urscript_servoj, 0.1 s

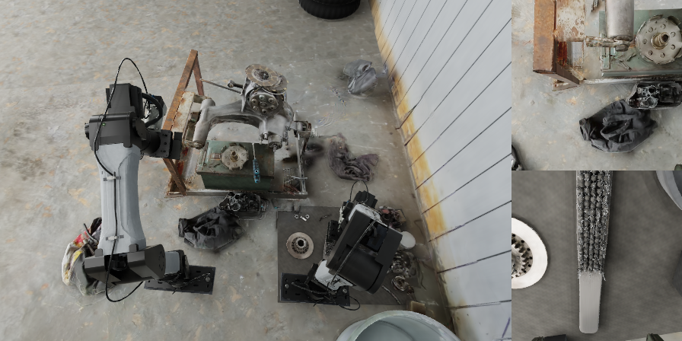R joints -28 85 31 -36 2 -18, 166 -304 184, -1 -3 -100, -17 -98 3, 60. L joints 13 78 99 -83 7 12, 280 252 514, 48 -2 -88, -2 -100 1, 92. Camera -126 -18 1110, 51 2 -86, 8 -100 2
servoj([-0.4884, 1.4787, 0.5449, -0.6315, 0.0302, -0.3127]) # right
rq_move(90) # right
servoj([0.2201, 1.3534, 1.7288, -1.4567, 0.1224, 0.2105]) # left
rq_move(0) # left

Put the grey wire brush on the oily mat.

servoj([-0.4797, 1.4567, 0.5608, -0.6438, 0.0251, -0.2944]) # right
rq_move(88) # right
